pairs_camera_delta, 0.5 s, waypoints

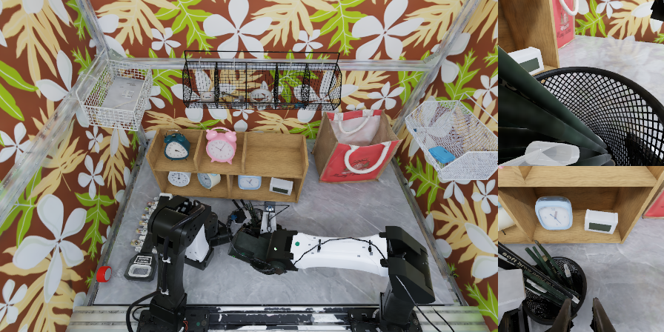R 58 179 795, 5 -30 95, 100 5 -4, 20. L 22 214 895, 92 -14 37, 35 71 -60, 83. Camera 872, 1 -64 -77

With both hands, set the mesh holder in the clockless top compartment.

R: position x=+3 y=-8 z=+69 rotation rx=-0.3 ry=+0.4 rz=-0.3 grip=+1 | L: grip=-6
